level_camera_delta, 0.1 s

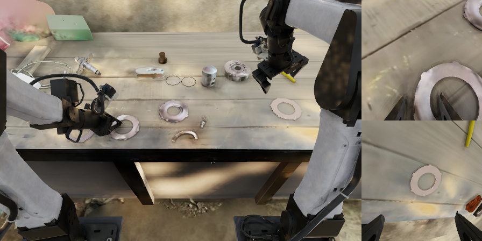R 302 426 497, 36 93 13, 85 -38 36, 91. L -230 545 443, 40 72 56, 81 0 -58, 43. Camera 559, 0 78 63, 100 0 0

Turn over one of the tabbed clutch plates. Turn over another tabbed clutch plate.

R501500500499500500501 L498511493496498502487
